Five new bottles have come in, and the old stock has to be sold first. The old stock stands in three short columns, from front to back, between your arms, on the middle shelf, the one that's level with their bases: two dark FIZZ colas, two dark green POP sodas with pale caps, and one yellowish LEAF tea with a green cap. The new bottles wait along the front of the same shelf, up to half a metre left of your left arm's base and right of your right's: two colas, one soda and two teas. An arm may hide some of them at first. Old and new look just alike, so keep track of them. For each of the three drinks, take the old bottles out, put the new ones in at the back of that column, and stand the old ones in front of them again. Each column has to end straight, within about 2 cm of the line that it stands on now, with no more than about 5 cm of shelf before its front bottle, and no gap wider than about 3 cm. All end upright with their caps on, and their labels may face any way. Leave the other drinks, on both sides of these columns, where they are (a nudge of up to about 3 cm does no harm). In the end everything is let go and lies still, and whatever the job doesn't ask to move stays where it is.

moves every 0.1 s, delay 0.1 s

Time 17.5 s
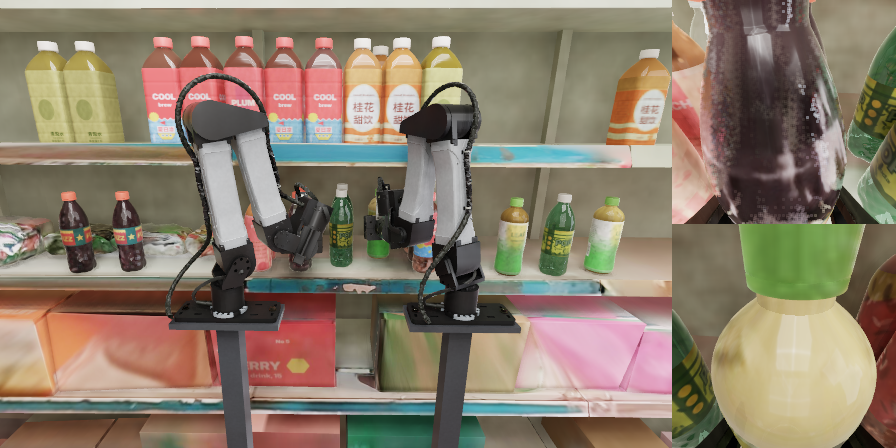C515 R534571505496520598600498505063 L479571481486519597599504514062

R506457494508509510490 L503490505503499496460
R510461477505513510490 L503489505503498496460
R511466461502515509490 L500479505505495494490
R511477450497515507490 L497469505507492492490
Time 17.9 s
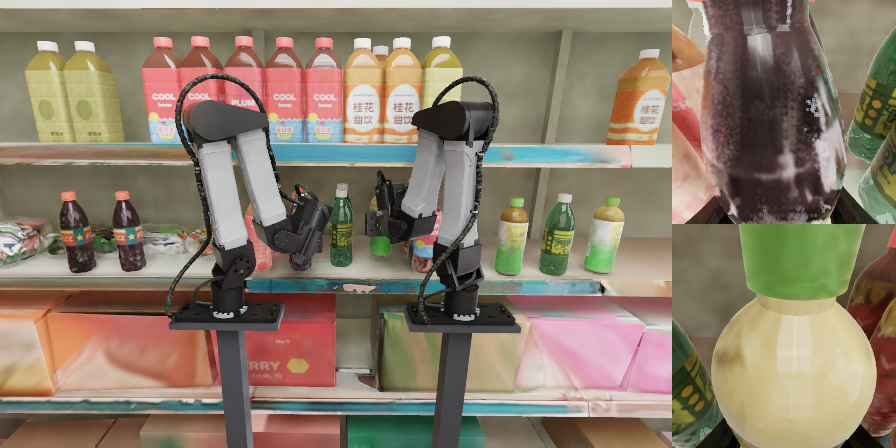C515 R535567498501523597600499499063 L479571482485520597599505514062

R514485448494515506490 L493467494507492493490
R519491449492516505490 L489468483507492494490
R524495452491516503490 L482476475504492496490
R527495455491515502490 L478482471501493498490
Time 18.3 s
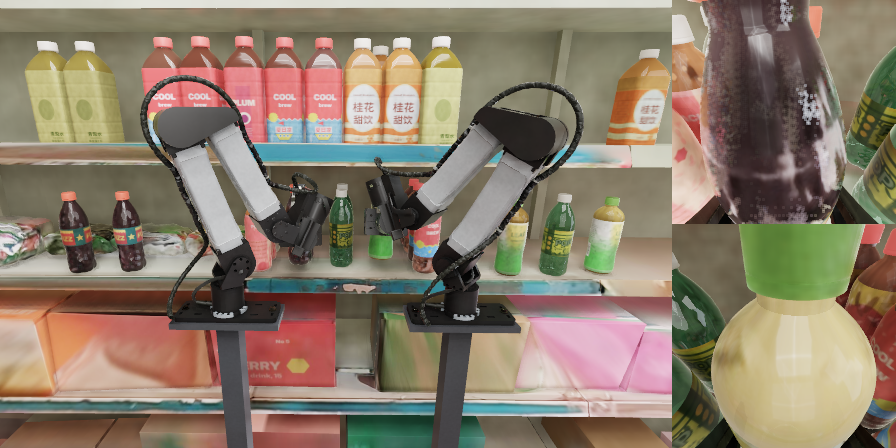C515 R535566480505534594600501495063 L478565478486519597599499514062

R529488459492515502490 L472488472498493499490
R531482461494514503490 L468490472496494499490
R538481461493514502490 L462490472494494501490
R546484460492513499490 L457488472493494503490
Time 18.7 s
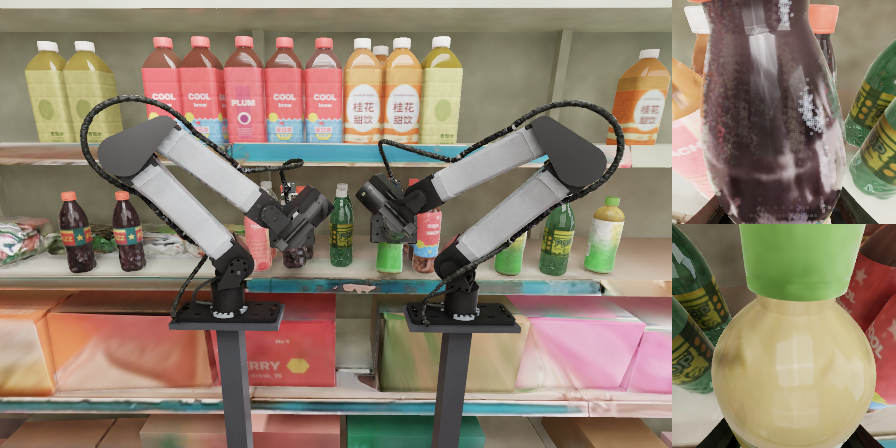C515 R539568466507549587600501491063 L473565469488528595599497514062

R556481463491512495490 L452486474490495505490
R561479466491510493490 L448484476489496507490
R562477476492507491490 L445483482489494507490
R560478484494505489490 L446483487490493508490
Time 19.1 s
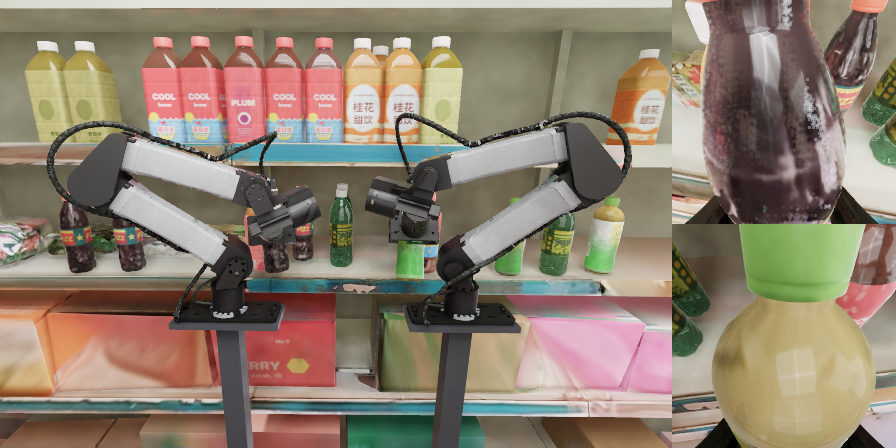C515 R551566454513562577599497485063 L461563462488542590599496515062

R551479498499505490490 L453480500495492507490
R542479508503505491490 L463478509500493506490
R531478518507504491490 L473471519507497506490
R522476524511500492490 L483466527513502505490
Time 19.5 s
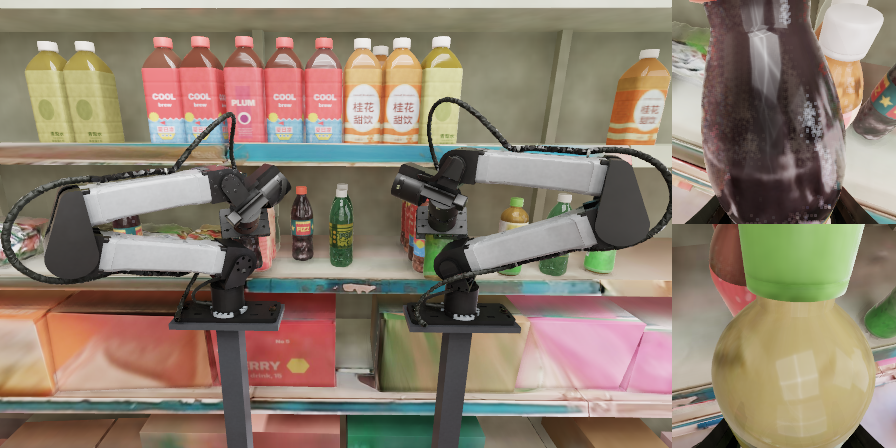C515 R566563452524565572596495473063 L445561462473548583595498532062

R514474530515495492490 L486458536520507507490
R510471534519491493490 L487448543527510509490
R506461540525486492490 L483435549533514514490
R503450546530482491490 L479422553538517519490
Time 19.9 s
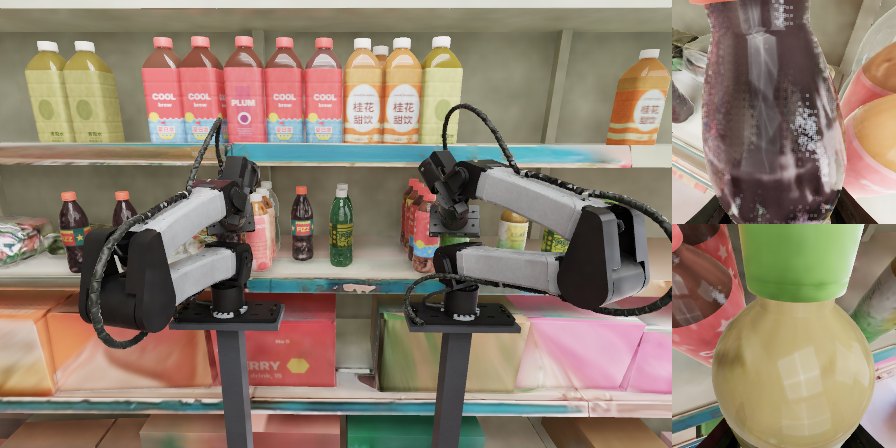C515 R575564457532561573594491467063 L434560469464542583592501539062

R502437551537476487490 L470419551538519524490
R502425555542471484490 L464417548538520529490
R503421556545466480490 L459422540536520530490
R501418555546461476490 L451426533535518531490
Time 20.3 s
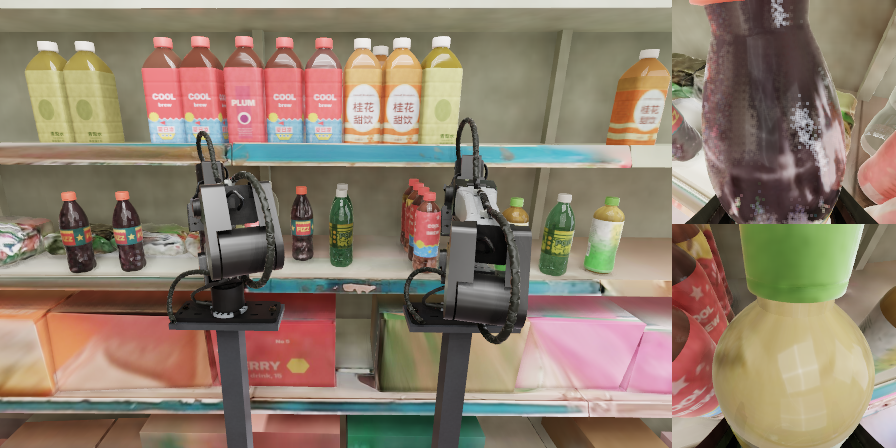C515 R584562467529547583595493471063 L420559479464533587593503537062

R497428550543459477490 L446437525533516529490
R495434544541458477490 L441447518530513528490
R496445535537462481490 L446462512526512525490
R499457529534466484490 L452470508524511523490
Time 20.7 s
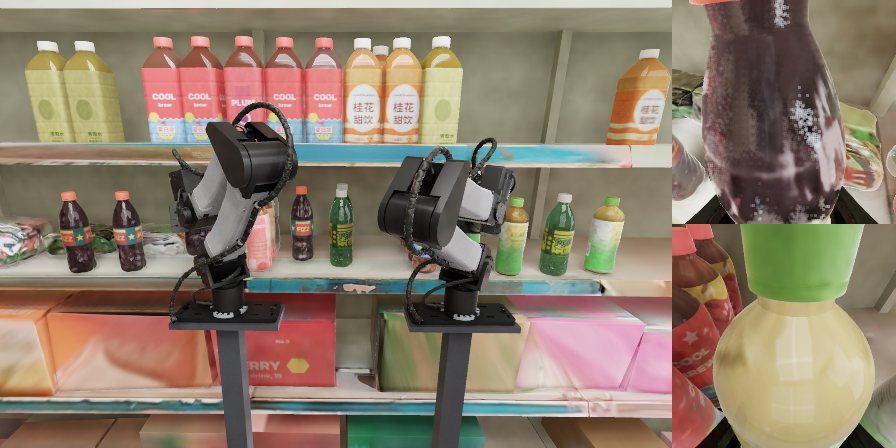C515 R588562478507532595600496494063 L407561483467526591594500534062

R498469520529471487490 L461472505521510522490
R496479514524476489490 L469470504519509522490
R493477508522480490490 L481461506517508523490
R492472505520484489490 L491451510516507524490
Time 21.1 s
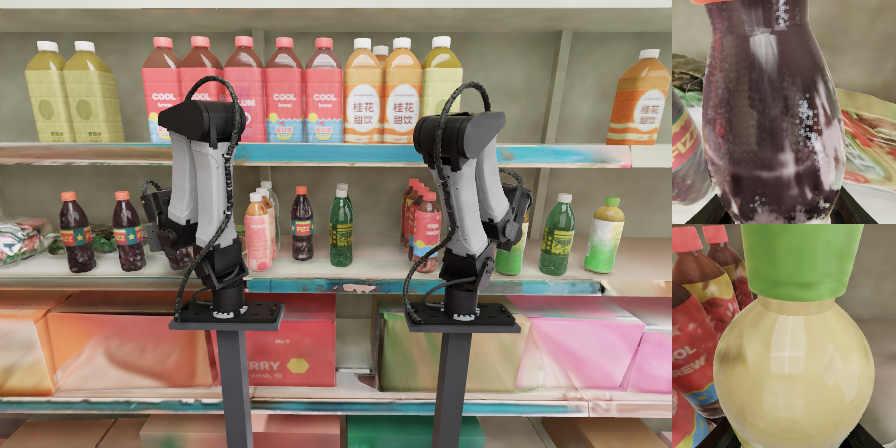C515 R590570482491525596600506508063 L395570482468522592594496534062

R493468504518488488490 L498461510511506519490
R496472505515492489490 L500473508508505514490
R495483503510494493490 L502487506505504507526
R495492501506496497490 L504497504502504502526
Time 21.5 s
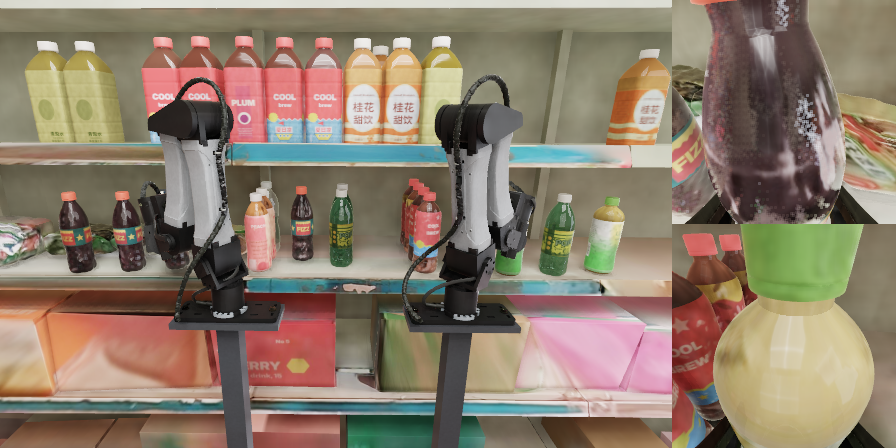C515 R590569482488519597599502512063 L395570482468520593594498533064

R494498499503496499525 L504494504502504503522
R494501499501497499525 L505499503501503500500
R495499499501497499522 L504499503501503500500
R495502499 L504499503501503500500
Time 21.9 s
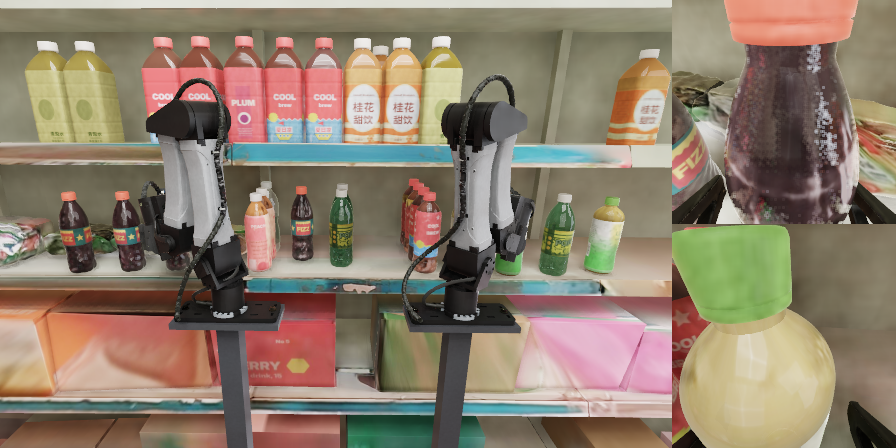C515 R590569482487518597599501513086 L395569483468518593595500532086

R496502499 L504499502500503500500
R496502499 L504499502500503500500
R496502499 L504499502
R495502499 L503499502
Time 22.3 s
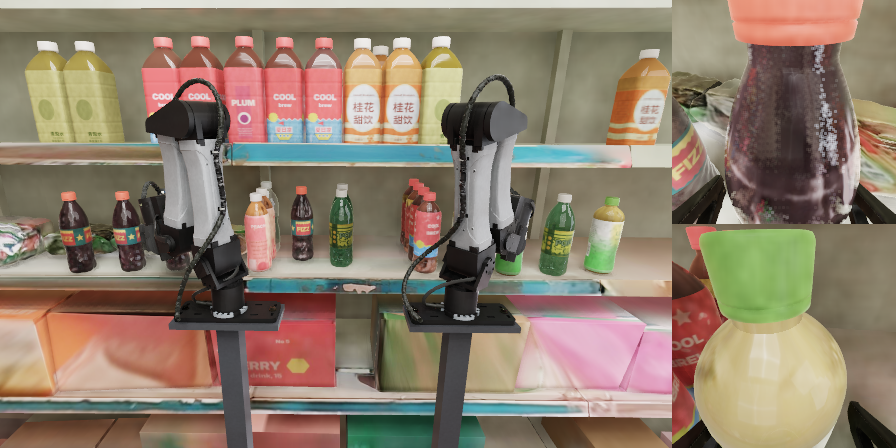C515 R590569482487518597599501513086 L395569483470517594595500531086

R496502499 L502499501
R497502499
R498501499
hold
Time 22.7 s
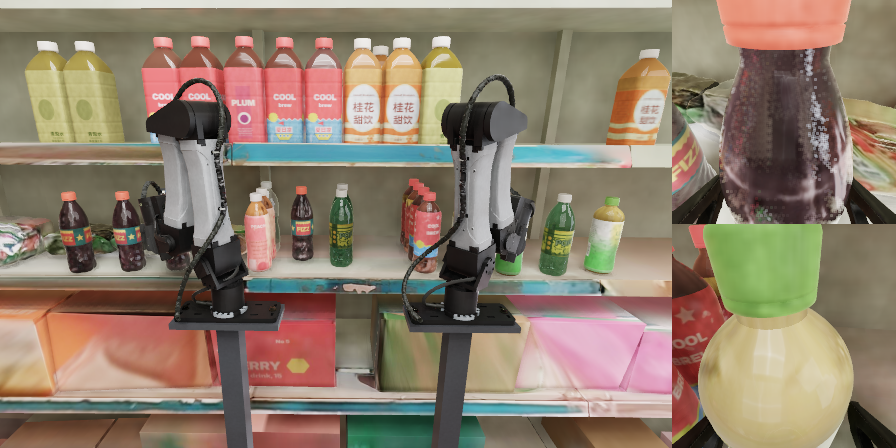C515 R589570482485519597599503515086 L396569483470517594595500530086

hold
hold
hold
hold
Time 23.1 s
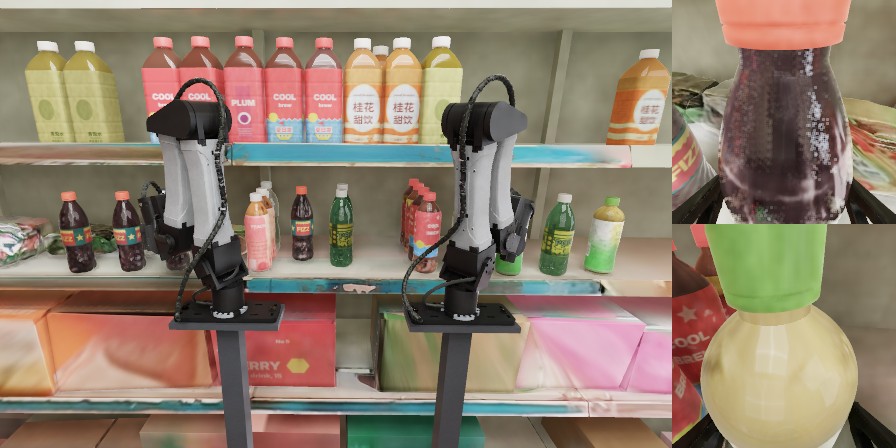C515 R589570482485519597599503515086 L396569483471518594595500530086

R495504493498497502500 L507508494496502497500
R489508485496494505500 L514516487492504493500
R489507478495495506500 L519518479489503491500
R488506474495495507500 L522522472487501488500
R491503472495498507500 L526526470484498486500
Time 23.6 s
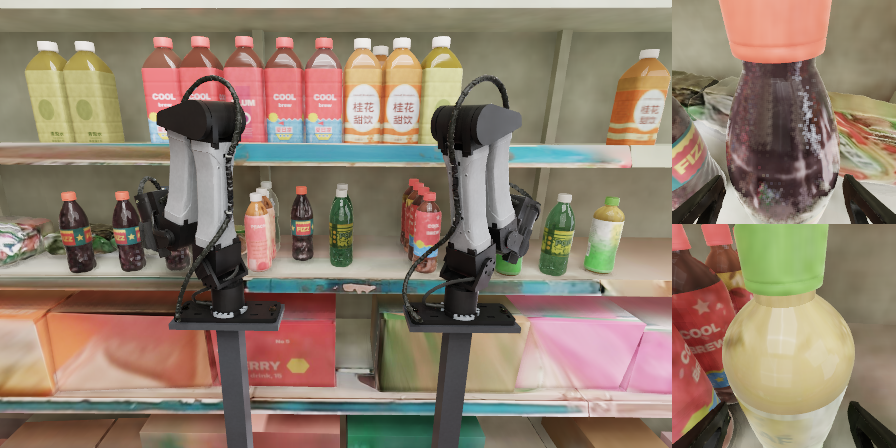C515 R588570477483520597599504516086 L397567479471522593596502529086

R493502472495500508500 L528531469482496484500
R501498474497506505500 L534535471479494482500
R507495475498510503500 L538540470477491480500
R526492475500517499500 L546541470474489480500
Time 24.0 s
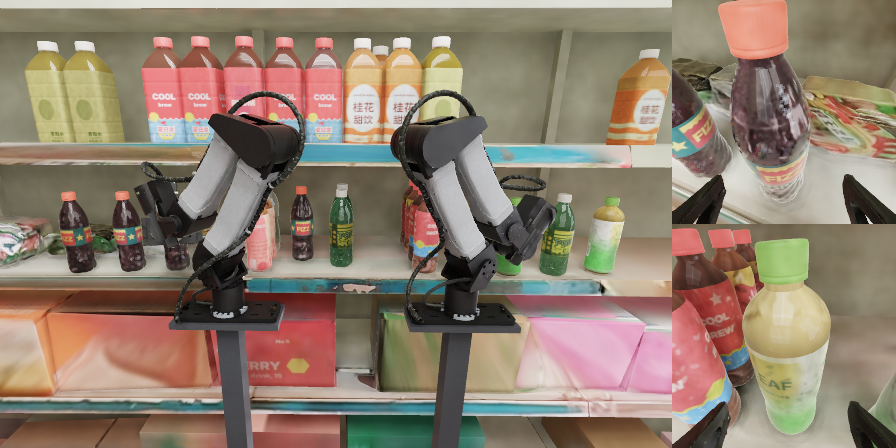C515 R590568468492521597600503507086 L404566471468533589594502533086

R543488475502522497500 L551540470472488482500
R553486478503522495500 L555530470473489486500
R554485481505519495500 L552518468475489491500
R542490486504514497500 L543509471482490493500
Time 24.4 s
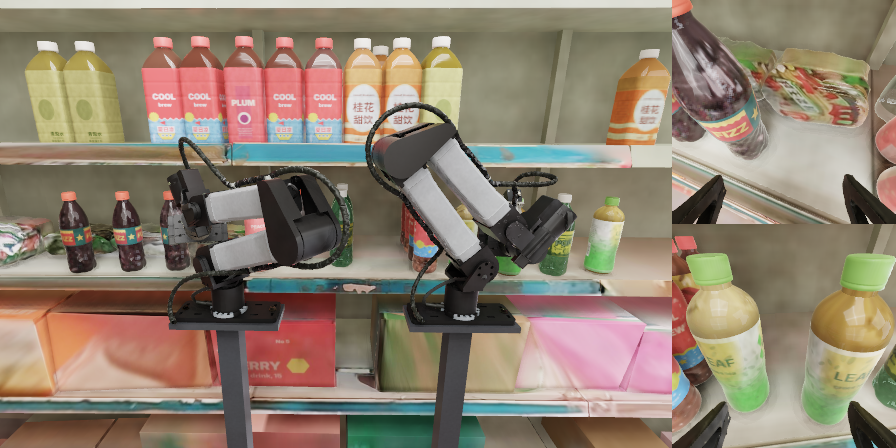C515 R605566459518520596598500481086 L424566468471547583595506530086

R531495489503510498500 L532503475488491495500
R518494494502505498500 L519503482494489495500
R510494497502502497500 L513498490499489496500
R505495499 L513492499506489495500
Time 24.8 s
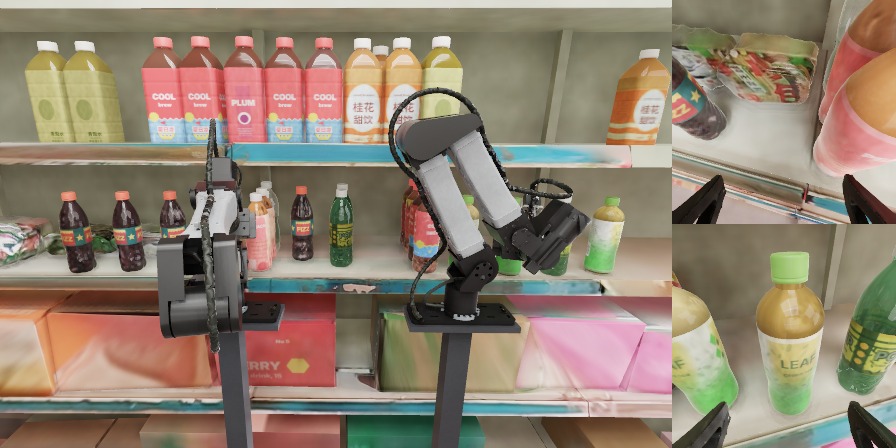C515 R611566456526518595596500473086 L440565465481554582598503521086

R503496500 L514485506512488495500
R502497500 L523483512517490493500
R501497500 L531482516520491491500
R501498500 L544484518522494490500
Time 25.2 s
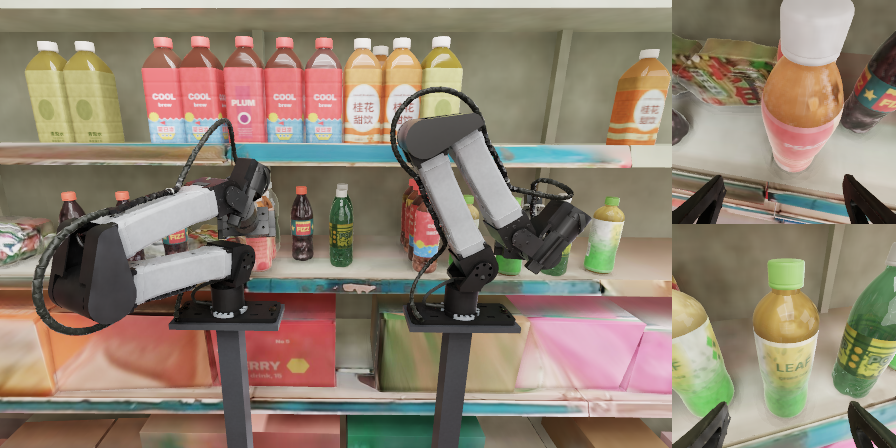C515 R612566456526517595596499473086 L455562467492548588599497511086

R501498500 L553489518522497490500
L550491520521499494500
L545487523521500496500
L532483527520499496500
